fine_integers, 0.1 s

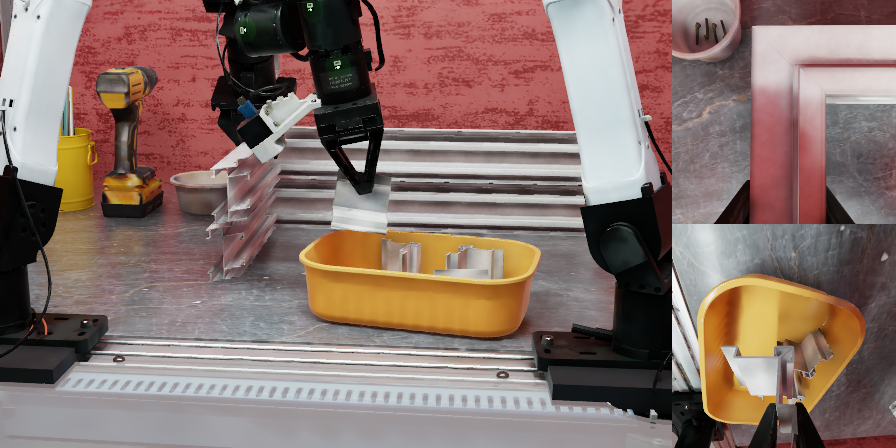R 156 -34 144, 11 -19 -98, 99 10 9, 10. L 418 122 131, 45 2 -89, 0 -100 -2, 37. Camera -870 -114 351, 96 10 -24, 10 -99 0
15604,-3389,14373,19731,21678,-1024,953,41795,12199,13102,-30391,34,-7217,3673

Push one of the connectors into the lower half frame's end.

17151,-5528,14566,21261,20922,-99,0,41843,12098,12815,-30397,133,-7143,0
